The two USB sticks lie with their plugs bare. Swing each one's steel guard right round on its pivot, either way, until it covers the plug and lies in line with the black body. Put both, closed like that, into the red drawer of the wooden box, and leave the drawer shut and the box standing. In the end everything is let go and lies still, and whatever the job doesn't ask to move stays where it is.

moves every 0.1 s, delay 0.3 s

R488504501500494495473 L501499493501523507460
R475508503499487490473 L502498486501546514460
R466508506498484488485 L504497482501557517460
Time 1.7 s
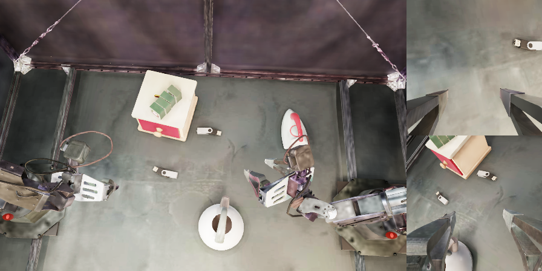C570 R532720310441551563581536547063 L434745304534588534407526526062

R463507507497484488500 L506495481499557516471
R461506506496485488500 L508494479499558516484
R460505505496485489500 L508495479499558517500
R461505505495485490500 L508496479501558517500
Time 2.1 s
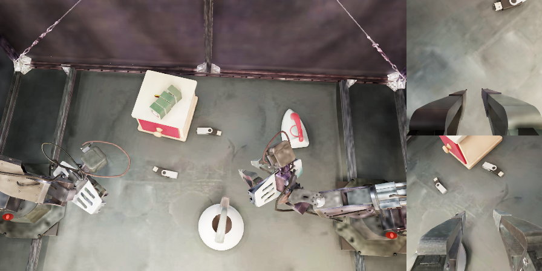C570 R525724311440560553576523561036 L433746299531593518435507575009

R461505505495486491500 L509496479503558517500
R461505505495486491500 L510496479507560515500
R462506503495486491500 L510496478509562513500
R463507503495489492500 L511496478510563512500
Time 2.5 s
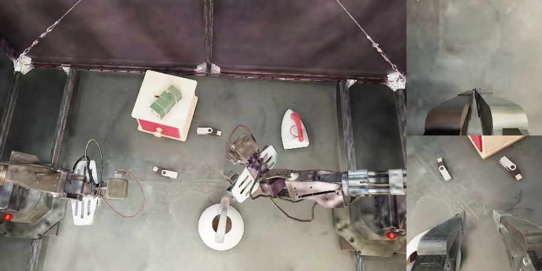C570 R513730312443573538563509577036 L433746292515599503506496600000

R464509503495491493500 L512497479511563511500
R465509503496492494500 L515498480511562510500
R465510503497492495500 L515499480512562509500
R466511503497492496500 L517499480519560500500
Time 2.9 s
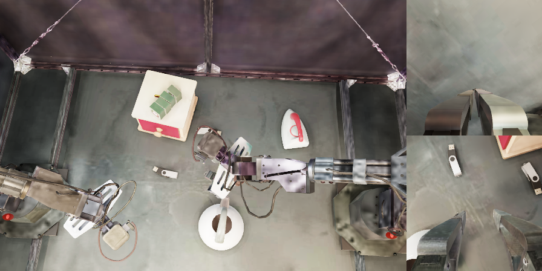C570 R502736313450583524547503588036 L435746285499599510576494564000

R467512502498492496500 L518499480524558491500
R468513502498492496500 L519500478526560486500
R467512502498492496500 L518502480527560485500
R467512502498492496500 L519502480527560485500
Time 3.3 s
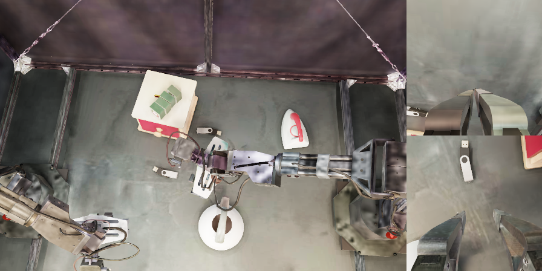C570 R492744312458590515535500594036 L439747279507595530600495492000

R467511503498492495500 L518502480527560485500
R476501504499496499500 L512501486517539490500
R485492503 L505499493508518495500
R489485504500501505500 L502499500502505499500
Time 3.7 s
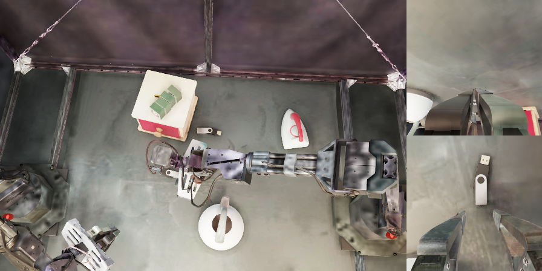C570 R483754312467594508522499597036 L445748272550578538566494425000

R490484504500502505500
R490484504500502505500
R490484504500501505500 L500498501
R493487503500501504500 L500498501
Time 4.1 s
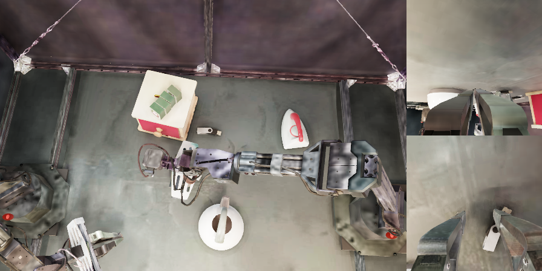C570 R481757312470595507519499598036 L447748269564571531545499410000

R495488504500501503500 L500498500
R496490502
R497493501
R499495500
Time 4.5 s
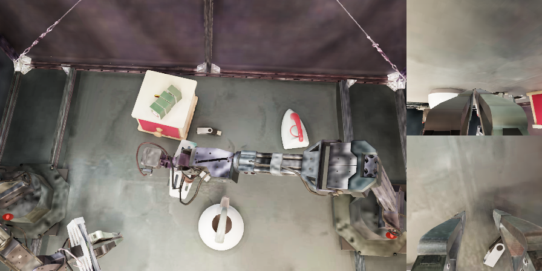C570 R479756312468595507520499598036 L447748269564571531544499410000

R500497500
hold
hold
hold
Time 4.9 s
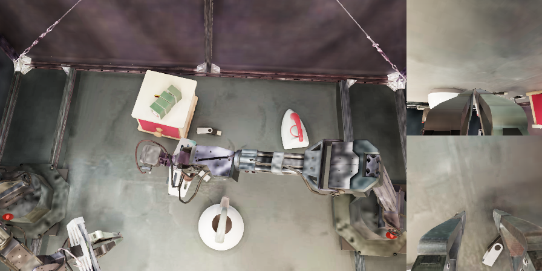C570 R478754313467594507520500598036 L447748269564571531544499410000

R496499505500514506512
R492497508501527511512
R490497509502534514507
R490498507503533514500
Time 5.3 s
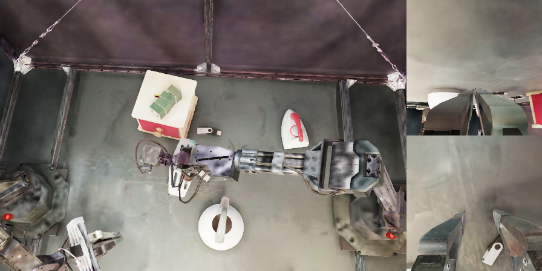C570 R478753313466594508523500597039 L447748269564571531544499410000

R490499504503532514500
R490499506503532514500
R491500508504532513500
R491504508504533512500
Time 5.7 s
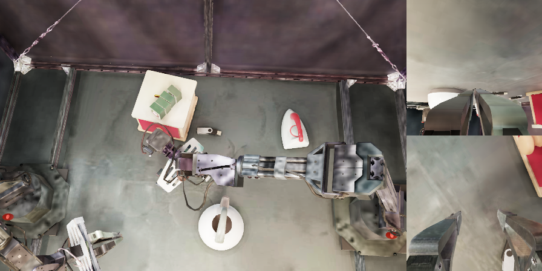C570 R474750318457586527564508577048 L447748269564571531544499410000

R490505508504533512500
R490505509505533512500
R490504509505533512500
R491504509504534511500
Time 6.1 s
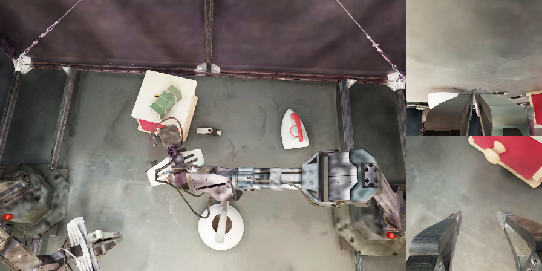C570 R471747322459577548589523540048 L447748269564571531544499410000

R491503508504535511500
R491502509504535512500
R495504504503522507500
R499506501503509501500
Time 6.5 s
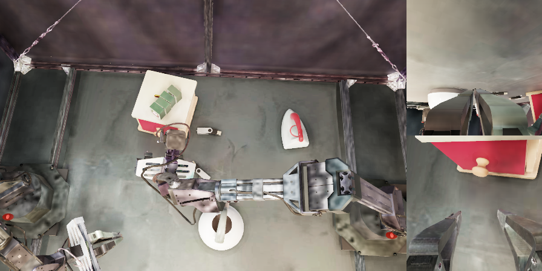C570 R467746326471569566592539499048 L447748269564571531544499410000

R500507498502501498500
R500507498
R500508497501499498500
R501507497
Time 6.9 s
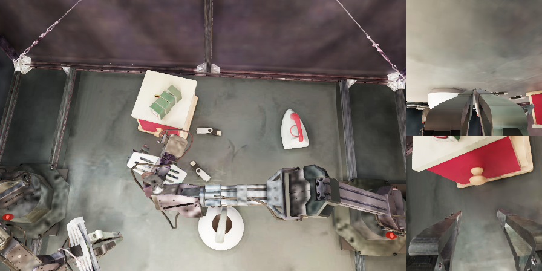C570 R466745328483566573584548476048 L447748269564571531544499410000

R501506498
R500504498
R501503499
hold
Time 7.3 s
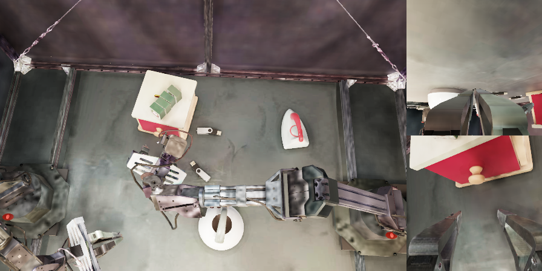C570 R466746328483566573585548477048 L447748269564571531544499410000

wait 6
R503506523
R504512547501501499500
R505509549
R507506540
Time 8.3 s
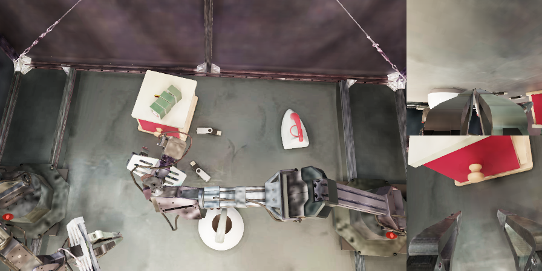C570 R465747328483565574585547478048 L447748269564571531544499410000

R503500519
R500500504
hold
hold
